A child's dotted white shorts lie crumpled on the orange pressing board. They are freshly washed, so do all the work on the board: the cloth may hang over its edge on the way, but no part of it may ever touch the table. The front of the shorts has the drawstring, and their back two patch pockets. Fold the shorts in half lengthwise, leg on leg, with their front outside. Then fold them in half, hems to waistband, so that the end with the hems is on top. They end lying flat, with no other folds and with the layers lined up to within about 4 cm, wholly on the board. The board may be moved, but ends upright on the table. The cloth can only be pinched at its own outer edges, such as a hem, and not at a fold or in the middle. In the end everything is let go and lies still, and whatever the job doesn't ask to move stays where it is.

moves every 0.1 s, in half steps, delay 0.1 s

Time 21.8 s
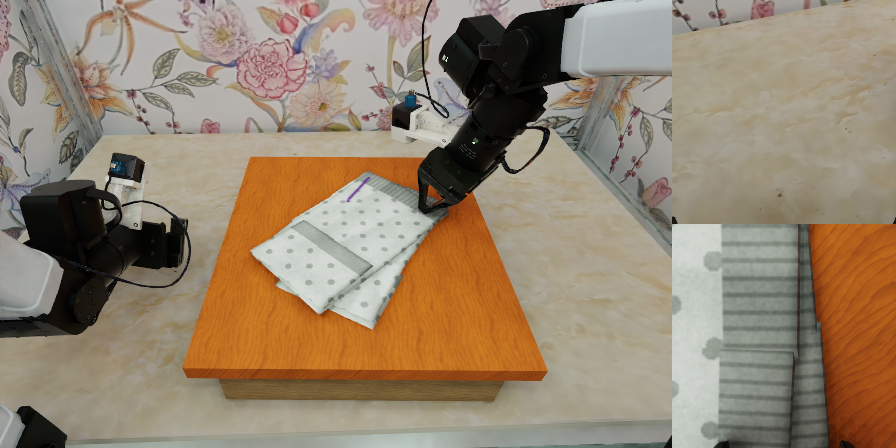C541 R533585364472593522567502574048 L427597370499536593598516494091

R504484502501500498495
R503486503501500498494
R504492502501500498494
R503498499501500498494
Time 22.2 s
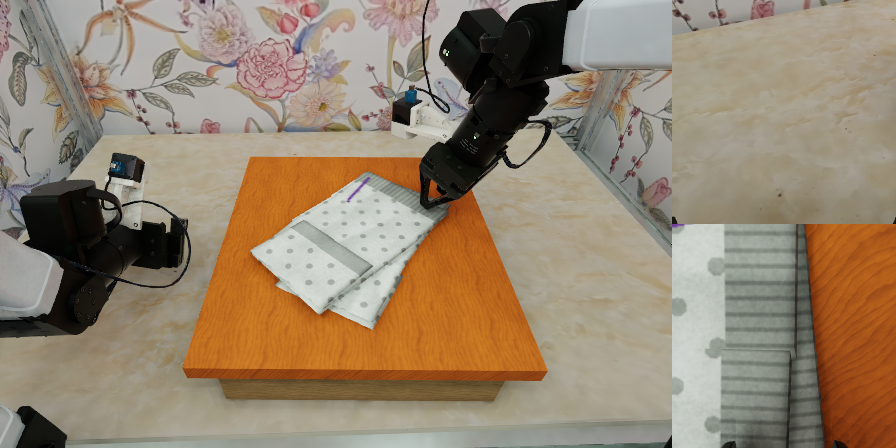C541 R533583364472593522567502574041 L427597370499536593598516494091

R503500499501500498494
R500500500501500498494
R500500500500500500494
R500500500500500500494
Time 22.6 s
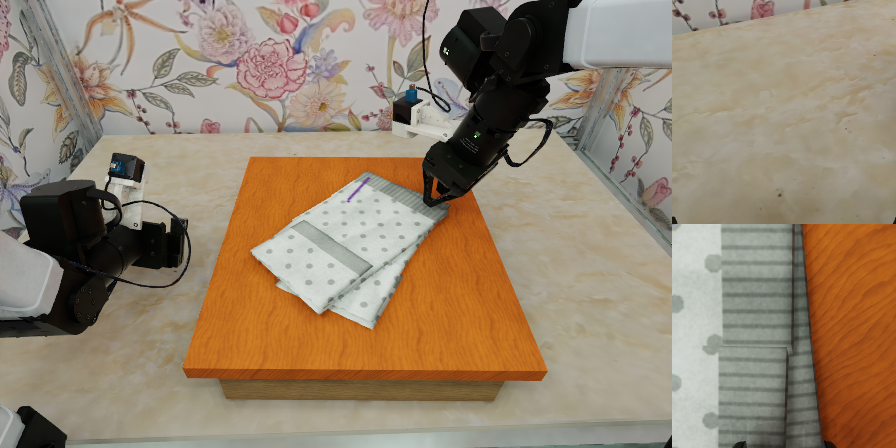C541 R534583364474594522567501574032 L427597370499536593598516494091

R499500502500500500494
R500500500500500500494
R499500502500500500494
R500500500500500500494
